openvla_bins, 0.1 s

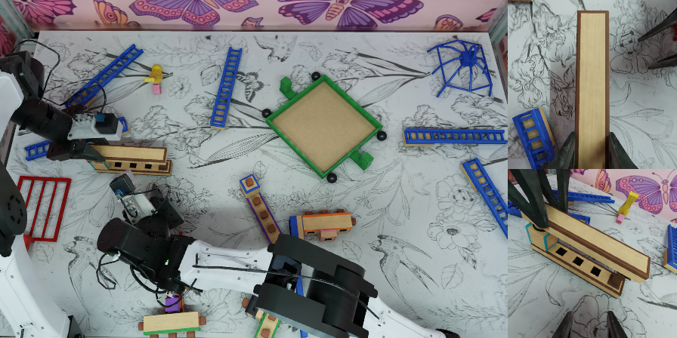R -208 47 870, -26 -61 75, 89 -45 -5, 31. L -302 -37 876, 50 38 78, -6 91 -41, 31. Camera 866, 0 -40 -92

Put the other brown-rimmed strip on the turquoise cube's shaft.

128 128 128 128 128 128 89 128 128 129 128 128 128 0
